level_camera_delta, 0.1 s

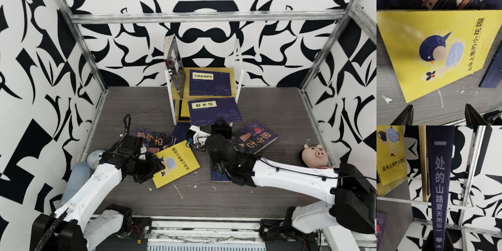R 102 599 431, 9 14 99, -3 -99 14, 6. L -144 785 322, 44 87 23, 80 -49 34, 58. Camera 873, -2 82 57, 100 2 0

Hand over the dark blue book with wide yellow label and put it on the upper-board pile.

R493489502503502505494 L492514487493493507501
